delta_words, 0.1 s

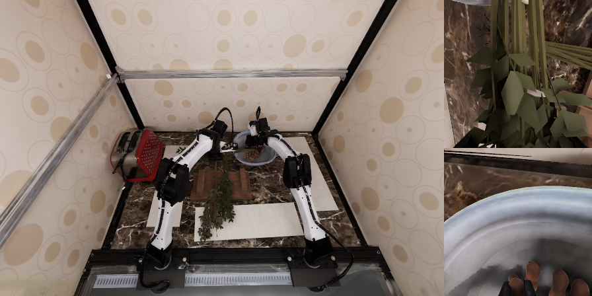R 161 845 748, -39 77 50, 92 27 30, 11. L -33 767 604, 3 92 40, 10 39 -91, 70. Camera 896, 0 77 64, 100 0 0

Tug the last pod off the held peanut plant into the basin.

R right 0 close 2 L close 39
